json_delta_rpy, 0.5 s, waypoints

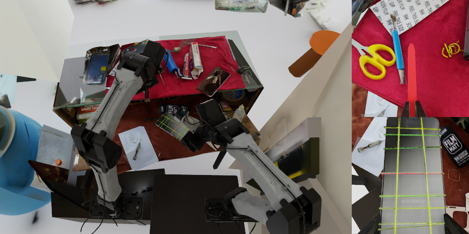R 239 -54 186, 33 45 -83, 81 -59 0, 74. L 411 139 278, 48 29 -83, 54 -84 2, 8. Camera -105 -11 879, 52 1 -85, 2 -100 0

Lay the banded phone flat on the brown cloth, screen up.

{"right": {"position": {"x": 54.1, "y": -12.6, "z": -112.8}, "rotation": {"roll": 2.8, "pitch": -1.5, "yaw": 18.9}, "grip": 0.64}, "left": {"position": {"x": 42.1, "y": -17.6, "z": -50.0}, "rotation": {"roll": 1.5, "pitch": 0.5, "yaw": 2.1}, "grip": 0.00}}
